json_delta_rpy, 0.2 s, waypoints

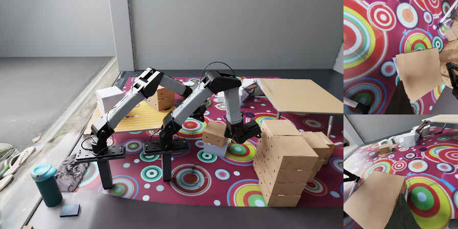R 143 -530 164, 90 -21 -38, -30 -93 -20, 0. L 257 -399 170, 2 -54 -84, -71 -60 36, 0. Camera -765 -50 822, 86 -14 -50, -16 -99 0

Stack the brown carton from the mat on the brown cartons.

{"right": {"rotation": {"roll": -0.1, "pitch": 0.0, "yaw": 0.0}}, "left": {"position": {"x": -0.4, "y": 1.2, "z": -0.6}, "rotation": {"roll": 0.2, "pitch": 0.1, "yaw": 0.7}}}
